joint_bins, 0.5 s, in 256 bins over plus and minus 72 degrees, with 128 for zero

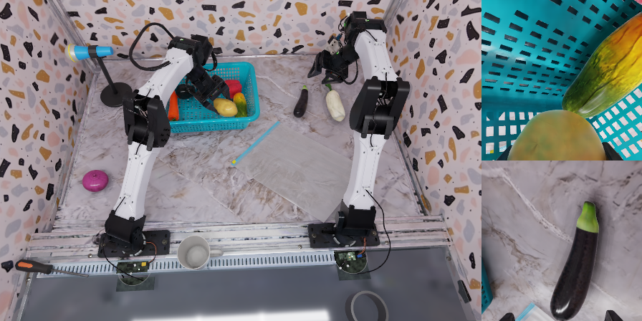R joints -6 136 133 -77 -25 6, 503 -287 128, 21 41 -89, -11 -89 -44, 55. L joints -23 146 143 -83 31 -56, 430 39 86, -15 -50 -86, 58 -74 33, 55. Camera -187 8 842, 47 -2 -88, -4 -100 0

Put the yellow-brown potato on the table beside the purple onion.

128 128 128 128 128 128 156 145 91 97 127 125 153 128
